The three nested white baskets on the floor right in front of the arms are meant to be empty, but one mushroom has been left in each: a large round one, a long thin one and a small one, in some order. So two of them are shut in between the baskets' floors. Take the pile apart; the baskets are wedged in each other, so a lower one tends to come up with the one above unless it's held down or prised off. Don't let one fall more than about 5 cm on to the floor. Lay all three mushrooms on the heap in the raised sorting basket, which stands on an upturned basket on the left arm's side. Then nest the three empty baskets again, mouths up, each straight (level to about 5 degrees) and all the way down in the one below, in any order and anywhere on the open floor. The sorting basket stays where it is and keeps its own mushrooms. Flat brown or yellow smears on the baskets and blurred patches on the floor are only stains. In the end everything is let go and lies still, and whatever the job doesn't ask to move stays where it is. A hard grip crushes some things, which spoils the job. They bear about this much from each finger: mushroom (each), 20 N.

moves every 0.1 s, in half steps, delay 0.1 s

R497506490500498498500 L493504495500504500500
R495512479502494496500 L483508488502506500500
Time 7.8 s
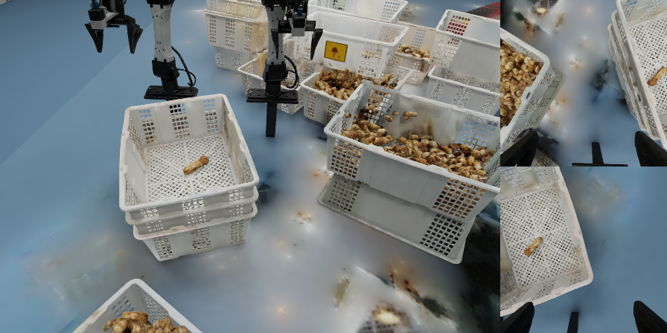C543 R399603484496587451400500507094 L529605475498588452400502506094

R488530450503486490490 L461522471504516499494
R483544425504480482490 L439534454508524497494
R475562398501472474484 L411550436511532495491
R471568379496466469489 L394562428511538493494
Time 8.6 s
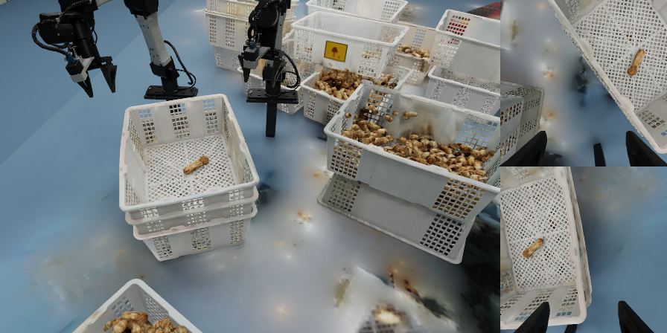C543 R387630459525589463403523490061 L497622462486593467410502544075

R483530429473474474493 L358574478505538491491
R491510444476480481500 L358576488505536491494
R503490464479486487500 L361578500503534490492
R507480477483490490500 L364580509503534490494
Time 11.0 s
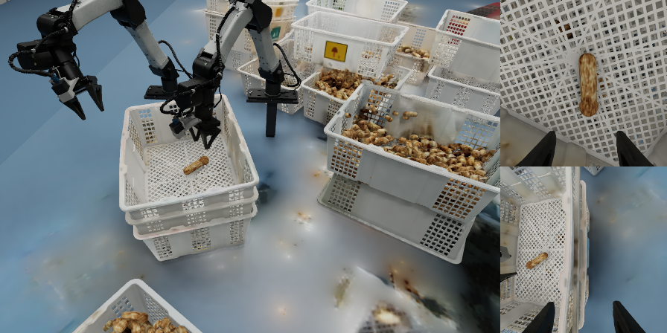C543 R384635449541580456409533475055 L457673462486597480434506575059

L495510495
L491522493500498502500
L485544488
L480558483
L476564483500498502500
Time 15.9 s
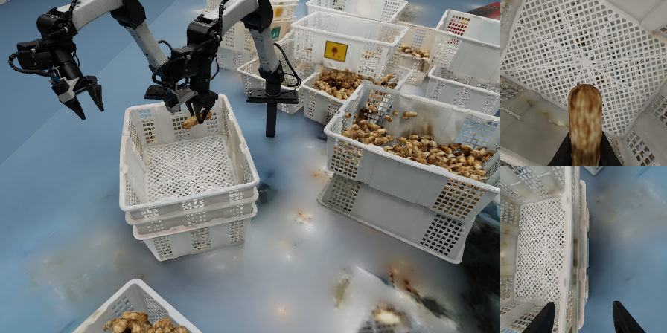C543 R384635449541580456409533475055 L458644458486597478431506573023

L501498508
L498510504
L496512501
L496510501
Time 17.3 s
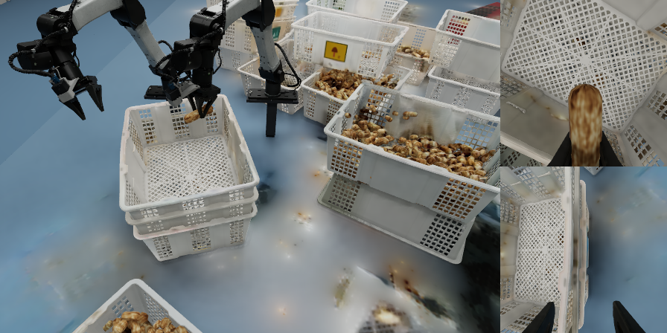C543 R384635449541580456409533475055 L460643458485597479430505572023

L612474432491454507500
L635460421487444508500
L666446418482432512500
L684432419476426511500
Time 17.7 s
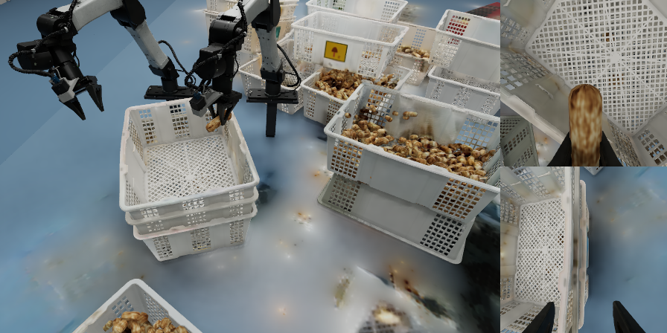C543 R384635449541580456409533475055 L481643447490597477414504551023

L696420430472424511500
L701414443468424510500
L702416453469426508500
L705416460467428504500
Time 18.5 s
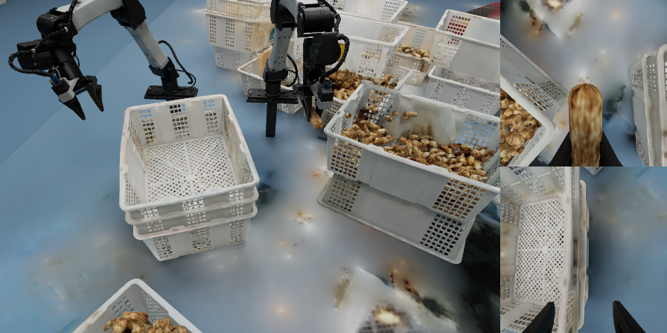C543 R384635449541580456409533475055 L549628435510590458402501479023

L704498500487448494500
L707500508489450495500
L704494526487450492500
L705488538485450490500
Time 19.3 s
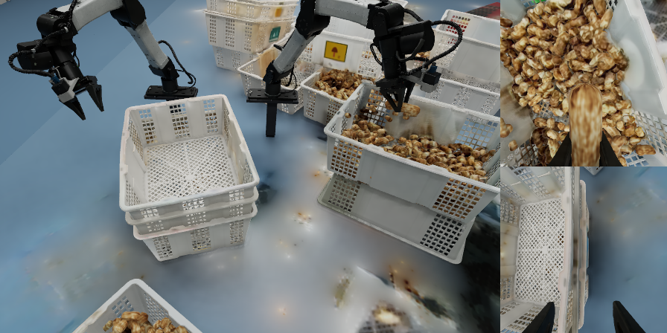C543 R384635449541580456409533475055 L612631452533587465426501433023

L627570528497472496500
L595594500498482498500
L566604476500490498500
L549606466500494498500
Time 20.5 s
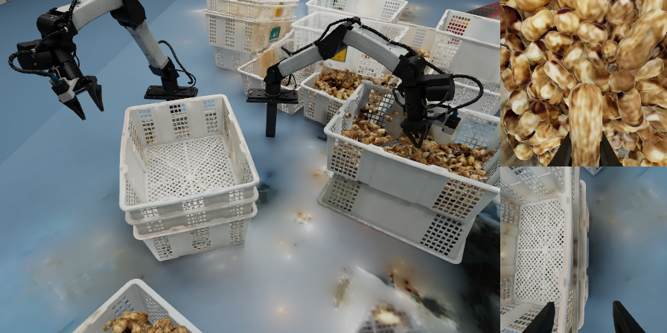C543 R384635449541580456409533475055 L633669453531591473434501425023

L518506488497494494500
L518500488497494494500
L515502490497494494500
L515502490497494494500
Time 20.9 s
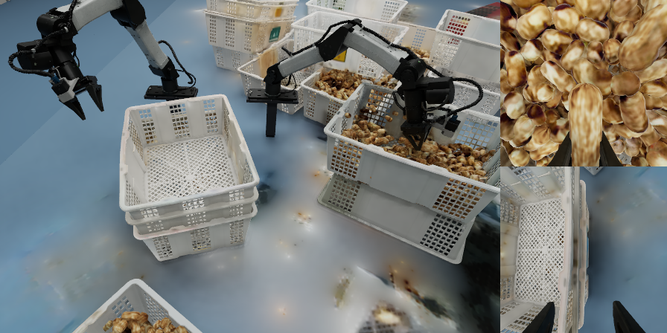C543 R384635449541580456409533475055 L634669452532591473434501425023

L513502492499496494500
L509502493
L507502495
L504496497
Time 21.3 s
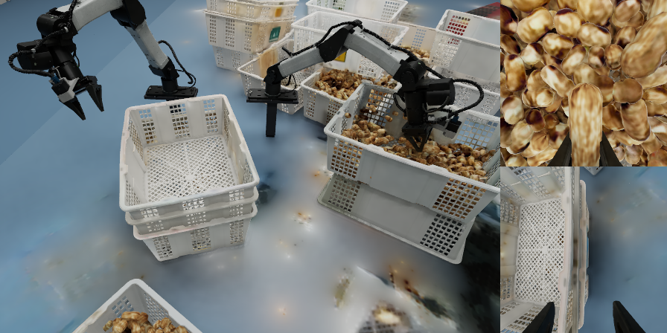C543 R384635449541580456409533475055 L635671451533590472435500424023

L504492499
L502494498
L500494500
hold
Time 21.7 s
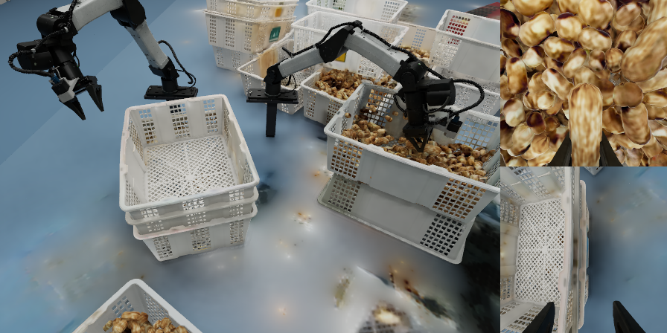C543 R384635449541580456409533475055 L636670451535590472436501424023

hold
hold
L498498502500500500514
L500498502500500500510
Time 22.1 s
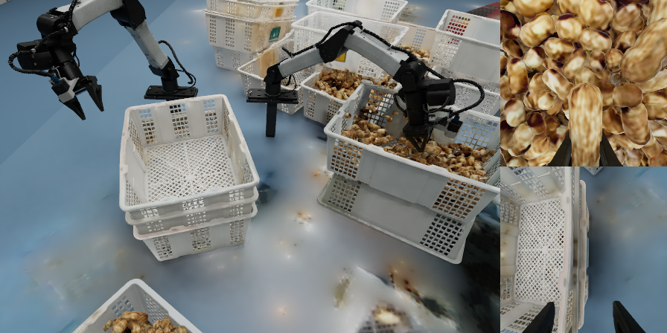C543 R384635449541580456409533475055 L636670451535590472436501424028

L498498502500500500518
L498500502500500502513
L493488505500500502508
L489476509
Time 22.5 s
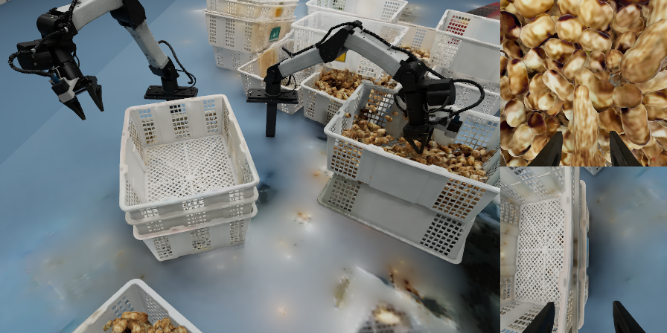C543 R384635449541580456409533475055 L636670451535590472436501424047

L480446518
L468418526498500500500
L462372531497500496500
L459334535493500493500
L454314528489502489500
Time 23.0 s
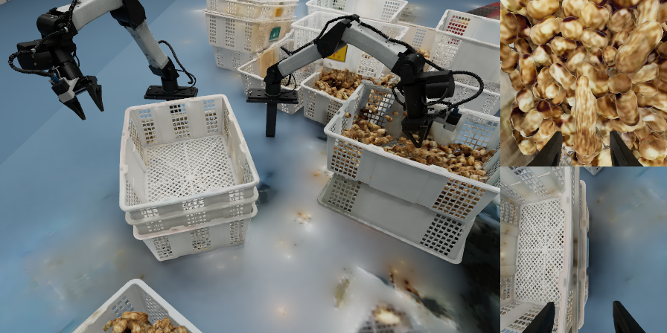C543 R384635449541580456409533475055 L633658453537588471436501424047

L444318529491504491500
L401350499495514495500
L363380470498526498500
L319420449502536502500
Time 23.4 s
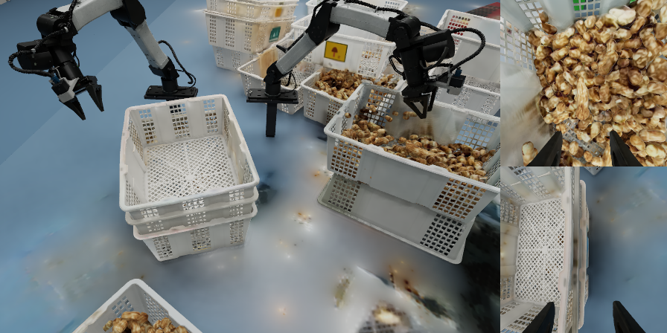C543 R384635449541580456409533475055 L624633452541583463432501427047

L298454442505542507500
L294476457509542509500
L300482468509542507500
L302482487509542507500
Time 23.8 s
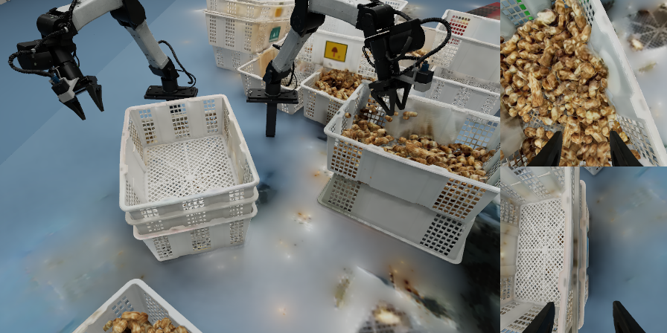C543 R384635449541580456409533475055 L591628439530585456416501446047

L299478498507544505500
L298478518506544503500
L298480533506546503500
L302486549506546503495
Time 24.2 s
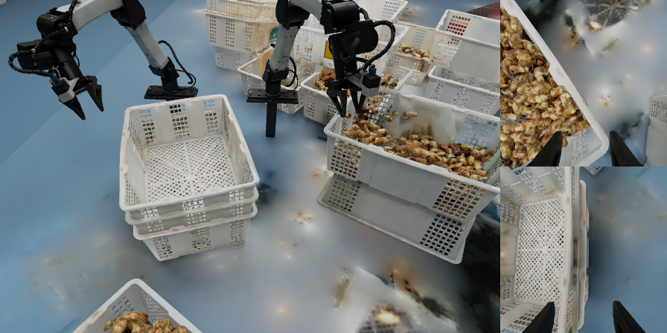C543 R384635449541580456409533475055 L556626437517586452405501469047

L309490558506546503495
L314500579508548503500
L321504592508550501500
L335514594503544510500
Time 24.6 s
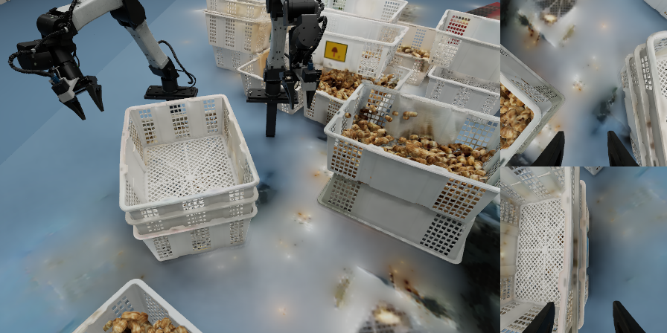C543 R384635449541580456409533475055 L524625445503587452400501497042

L346522587500536518500
L396532539490510543495
L431534487484486564495
L459532454479472582495
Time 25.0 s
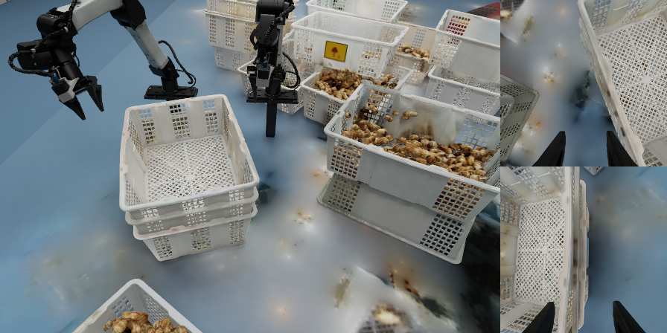C543 R384635449541580456409533475055 L504632455487587452401490510038

L465524441476468590495
L465512445474474595495
L462498449471478599495
L465488461473486603495
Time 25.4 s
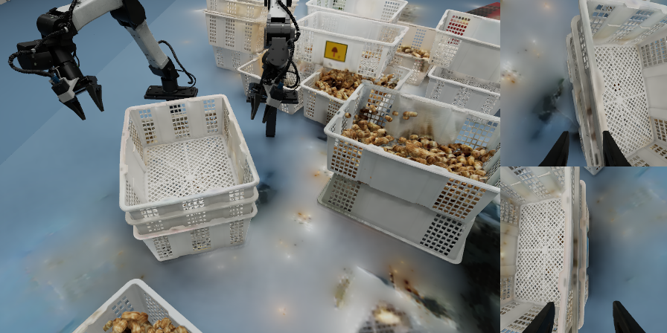C543 R384635449541580456409533475055 L502643449465575443412453492032

L468480470472492605495
R511508495 L469478488476502606495
R519516490 L471480502481512604495
R538536485 L472486531489526601495
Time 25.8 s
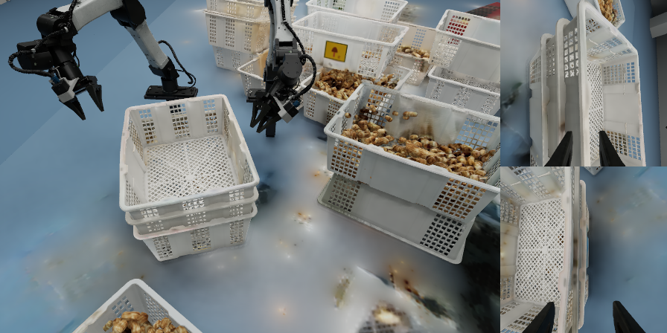C543 R384636449541580456409533475055 L501647446442548434445417489025

R553550477 L475484555491536598495
R568552470 L475492569492542582495
R569542465494502503500 L474502575491546567495
R552524468491504505500 L477520555486538543495
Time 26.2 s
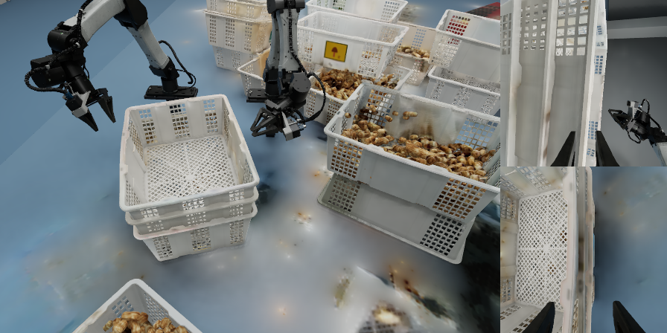C543 R394648447544581462410537476055 L499654452421519442485402488018

R538510473489506507500 L482534534485528522495
R517492478487506506500 L489526521481518510500
R508486485489506505500 L492518515481514504500
R505482491489504505500 L494502513484512502500
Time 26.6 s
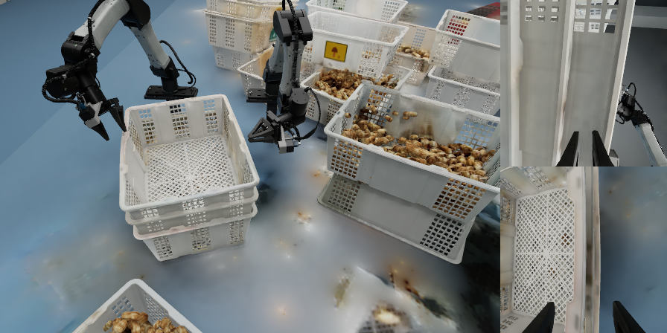C543 R398651445542581460410535477055 L497662455416510447495401490013

R505484495492502503500 L496494512488510500500
R506484497494502503500 L499488510490508501500
R506484497494502503500 L499492510494508501500
R506486497496500503500 L498496512496508501500
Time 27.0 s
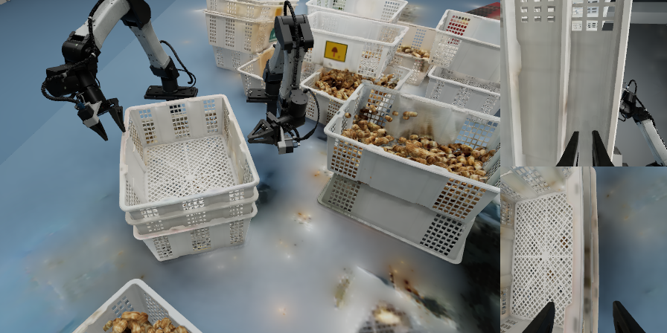C543 R398650444541581458409534477055 L497662455415508448494400494013

R506492499 L498498512498508502500
R504498499 L499500510500508500500
L501502508
L501502504
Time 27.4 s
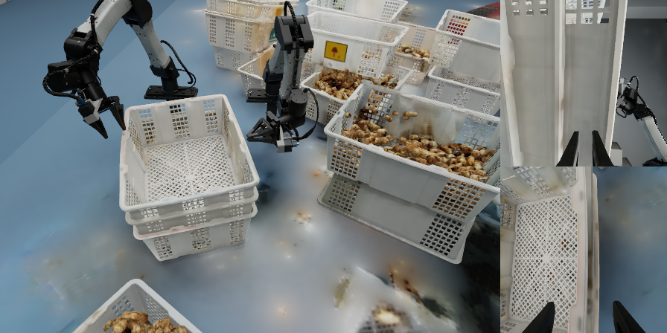C543 R398648444540580456409533476055 L496661456413506451495400496013

L504504502
L504502501
L502502498
hold
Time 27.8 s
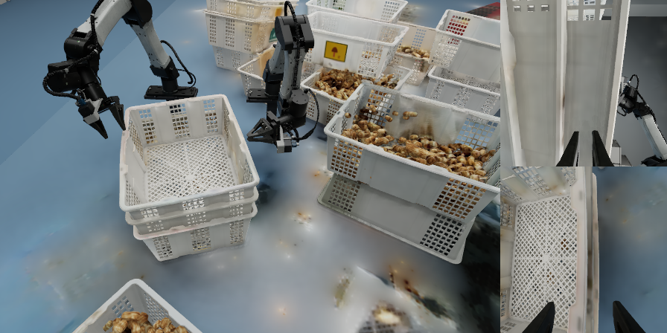C543 R398648444540581457409533476055 L497662456413507451495400495013

hold
L500496498
L500494498
L500494498
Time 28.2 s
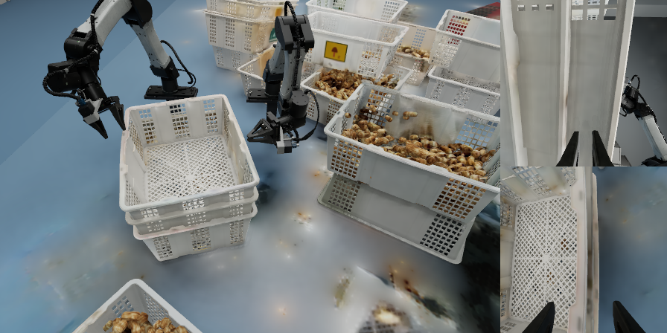C543 R398648444540581457409533476055 L497662456413508452495400494013

R505510495 L500494498
R509520491 L500494498
R519538480 L500494498
R524556471 L500494498
R525566465 L500496498
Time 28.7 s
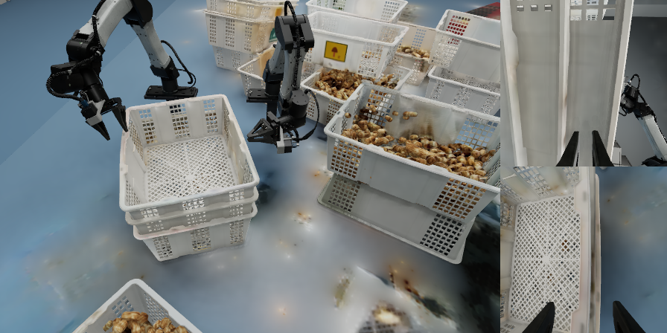C543 R401650443540580456409532475055 L497662456413507451494400495013

R523574461
R515574466
R510566471504504499500
R505554476502504498495
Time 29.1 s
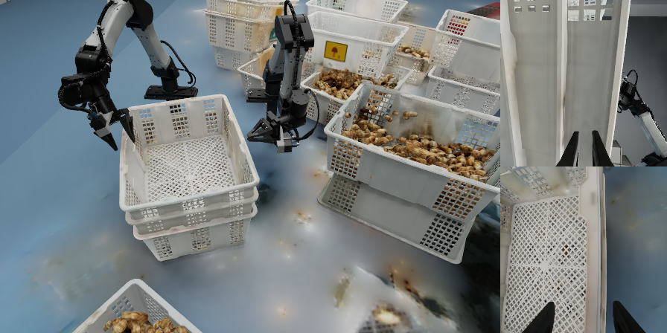C543 R406657438541580456409532474055 L497662456413507451494400495013

R503548480502504498495
R502542486504504499491
R499538490504504499493
R499536496506502499488 L491500495
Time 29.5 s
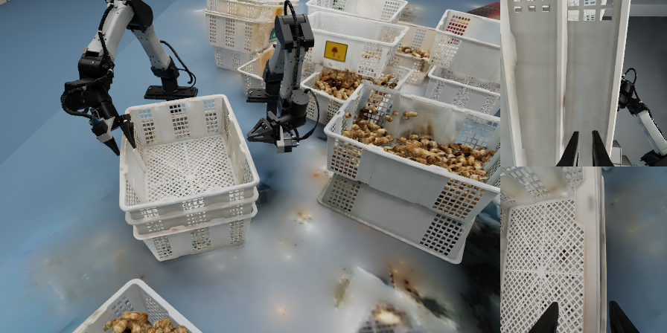C543 R406659436540580455409532475045 L497662456413507451494400495013

R496536498506502499491 L483500490
R498534498506502499485 L474500483
R498534498506502499489 L467500478
R498530500506502499482 L467502478
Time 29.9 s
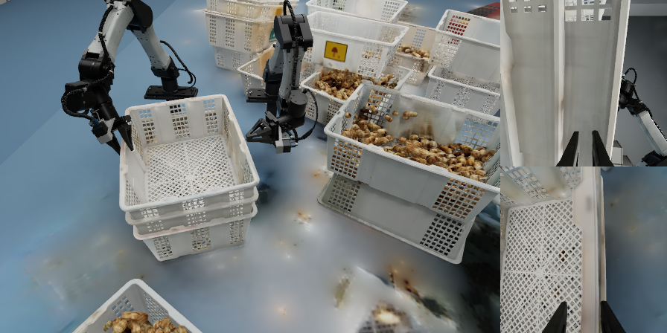C543 R406661435540580455408532476026 L494661455413507452494400497013

R500520502504500499487 L472506480
R498508500502500500479 L478510483504496502500
R490506501502502502485 L480512485506496503500
R490508501502502502488 L481514488506496503500
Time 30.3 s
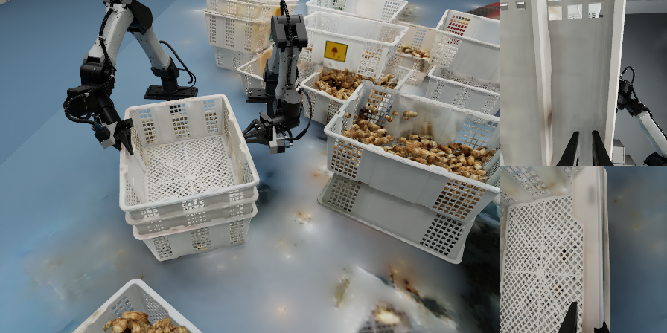C543 R408662436542580457409534475013 L490659452413507452493400498013

R492506501502502502488 L485518490506498503500
R494504499502502502488 L489520493508498503508
R494500499 L491520493508498503508
R496490499 L491518493506498503513
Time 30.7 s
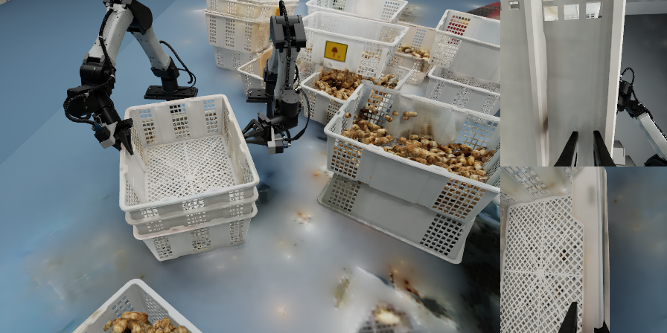C543 R408662436542580457409534475013 L489660452413507451494400497020

R496484499 L491514493504498502509
R496476499 L491514495504500502510
R498470500 L491510495504500502506
R498464500 L491506495502500500507
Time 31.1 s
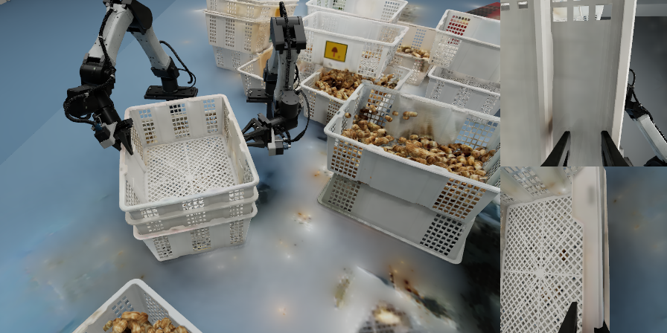C543 R407662436541580457409534475013 L489661451413507451494400496033

R500460500500500500490 L491502495
R502454502 L492500497502500500506
R504448502499500496490 L494498499
R506442501 L494494499500502500510
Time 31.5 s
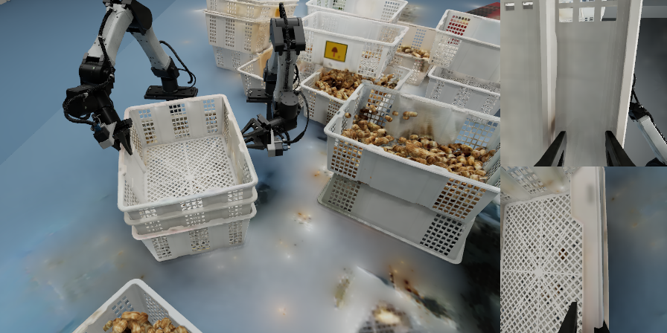C543 R407662436540581458408533477013 L489661451414507450494400495040

R508436499497498494490 L496490499500502500509
R510430499495498493490 L496482499498502500513
R512424498495498491490 L496478501496502499510
R514418498493498491490 L498474502496502499516
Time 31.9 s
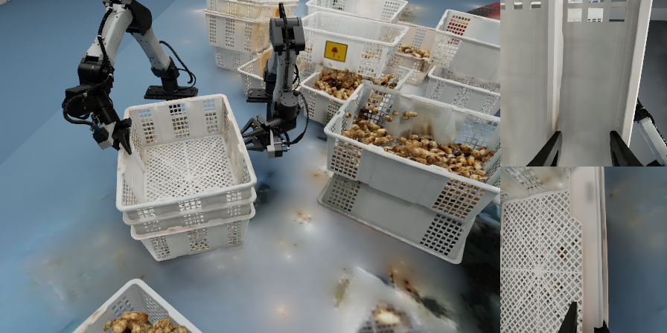C543 R406662436539583460408533479013 L489662451414508450494400494049

R517412496491496489490 L498472502496502501514
R521410497489496489490 L498472502498502502517
R521406493488496486490 L500470502496502499517
R523408491486496486490 L500468502498502502520
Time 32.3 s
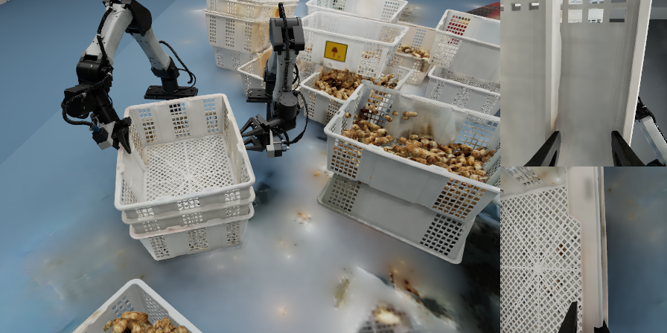C543 R406662437538585462408533480013 L488662451414508450494400495050

R522408489484496486490 L500468502498502502520
R522408489484496486490 L500468502498502502519
R522408489484496486490 L500470502498502502519
R524408489484496486490 L500470502498502502519
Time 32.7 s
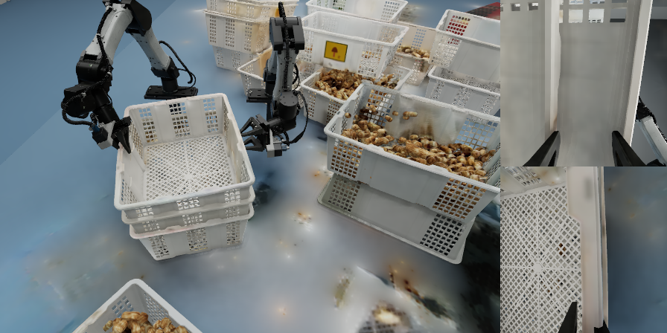C543 R405662437538585463408533480013 L488662451414508450494400494051

R524408489484496486490 L500470502498502502519
R522412489482496486490 L500470502498502502519
R524420487482496486490 L500472502496502501518
R524426485480494485490 L502478502494502499518
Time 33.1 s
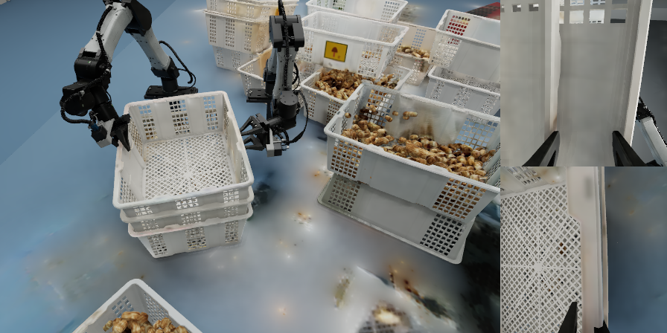C543 R405660438537586465407533482013 L488660451414509450495400492052

R524430483477494487490 L502480500492500499518
R522436483477494487490 L502484500492500499518
R523446481479494487490 L502490500492500499518
R523460481482492486490 L502500502494500499518
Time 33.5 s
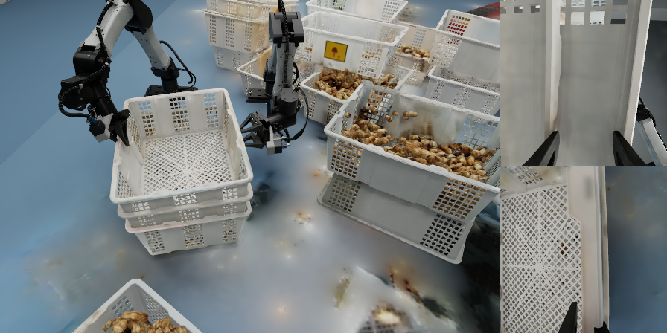C543 R405655439537585462407532482013 L488657450414507450495400494052

R521474480486492486490 L502506502496500499517
R518480482487492488490 L502508502498500498517
R518484484489494491490 L502510502500500498517
R516488486491494493490 L499512504500502498517
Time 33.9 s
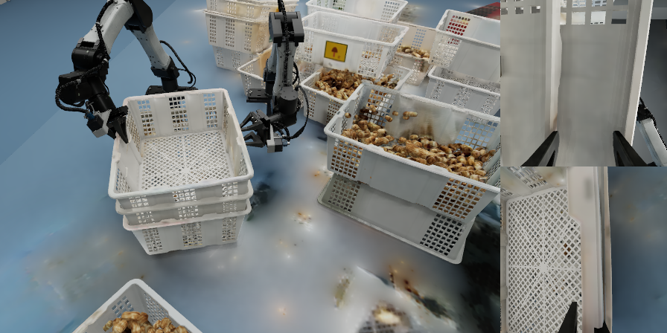C543 R406653438540583460408535481013 L488656450414506450495400496053

R516492488493494495490 L499512504500502498517
R513492490493494495490 L499510504500502498517
R511494491495496495490 L498510504502502498517
R511496493497496496490 L498510504502502498516
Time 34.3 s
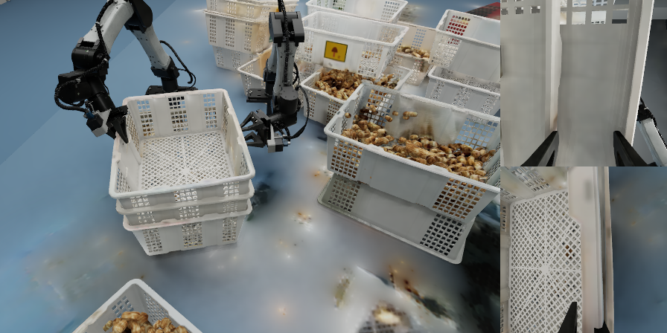C543 R406652437541581459409536480013 L489656450414506449495400496053

R511496495 L498510504502502500516
R510498497 L498510504504502501516
R508500499 L498510504504502501516
R508502499 L498508504504502501516
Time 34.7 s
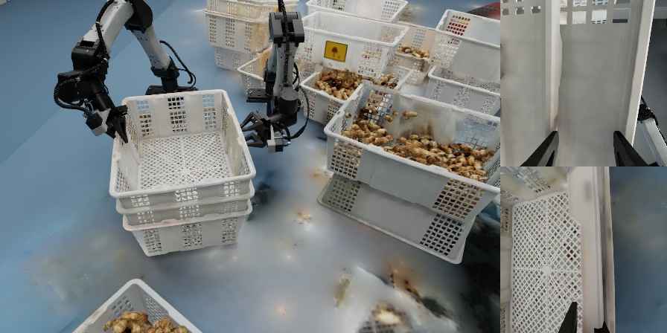C543 R406651436541581458409536479013 L489657450414507449494400496054

R508502501 L498506504502502500516
R508502501 L498504504502502500516
R508502501 L498504504502502500516
R508502501 L498502504502502500516
